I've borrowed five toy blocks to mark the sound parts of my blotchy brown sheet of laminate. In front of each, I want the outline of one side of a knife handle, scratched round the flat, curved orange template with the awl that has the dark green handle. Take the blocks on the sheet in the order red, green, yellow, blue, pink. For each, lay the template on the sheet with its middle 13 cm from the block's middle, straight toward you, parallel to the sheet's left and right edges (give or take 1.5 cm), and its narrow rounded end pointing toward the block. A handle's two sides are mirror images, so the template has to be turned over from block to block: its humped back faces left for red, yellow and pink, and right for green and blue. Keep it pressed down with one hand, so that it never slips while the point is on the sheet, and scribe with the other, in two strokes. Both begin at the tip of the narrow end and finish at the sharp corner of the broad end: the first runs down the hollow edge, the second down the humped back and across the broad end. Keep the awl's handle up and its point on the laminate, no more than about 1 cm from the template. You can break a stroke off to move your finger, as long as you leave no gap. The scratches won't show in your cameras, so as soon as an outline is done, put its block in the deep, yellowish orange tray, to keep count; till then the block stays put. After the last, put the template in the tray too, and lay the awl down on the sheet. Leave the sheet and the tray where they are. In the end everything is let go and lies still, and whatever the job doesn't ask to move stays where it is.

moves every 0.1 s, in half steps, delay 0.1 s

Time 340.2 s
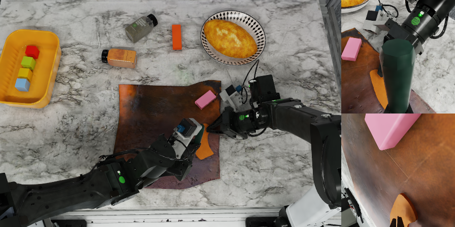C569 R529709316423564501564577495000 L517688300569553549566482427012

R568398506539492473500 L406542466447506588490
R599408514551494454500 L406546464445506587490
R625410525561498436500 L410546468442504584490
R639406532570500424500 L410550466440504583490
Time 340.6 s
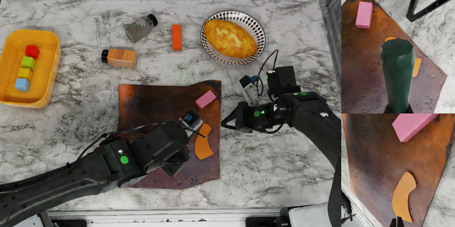C569 R539696317434574510575566507000 L508687298545582535569493428012

R643400533568504417500 L410542466437502580490
R645392534566506417500 L413532464436502578490
R632406529553508423500 L420528469435500573490
R620420526544508431500 L422526470436500571490
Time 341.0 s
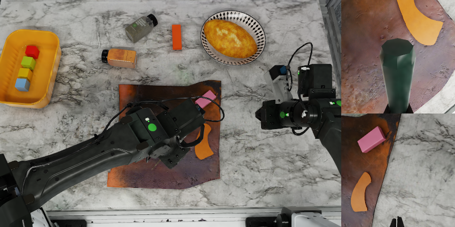C569 R558686320462587533592533519000 L502690298518597516569499428012

R583430522536508451500 L435536480440498564490
R556428523534506469500 L448540491446496556490
R523430525530502487500 L470558502459494539490
R502436524526500498500 L487572513470494526490
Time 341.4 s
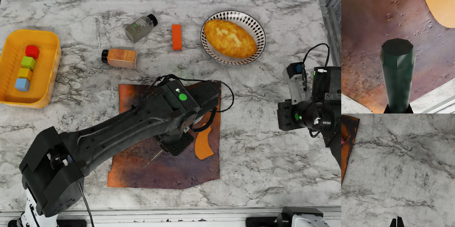C569 R573680321490589546598502518000 L498695301491599493569501428012

R494442523524498504500 L486582504480494516490
R493446521521498505500 L488586498484494511490
R493446521521498505500 L480572489485494512490
R493446521521498505500 L476564484485494514490
